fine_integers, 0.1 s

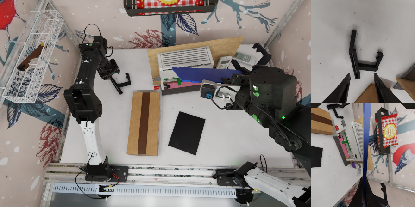R 272 -161 393, 80 28 -53, 58 -17 80, 4. L 497 312 82, 12 -6 -99, 50 -86 11, 51. Camera 0 5 853, 39 8 -92, 3 -100 -8
27203,-16146,39278,17407,17018,12202,390,49690,31158,8200,29407,7943,1541,5118

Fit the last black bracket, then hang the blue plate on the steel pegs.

27919,-15919,40639,15479,17837,12024,0,48394,32373,6769,29897,9090,312,5160
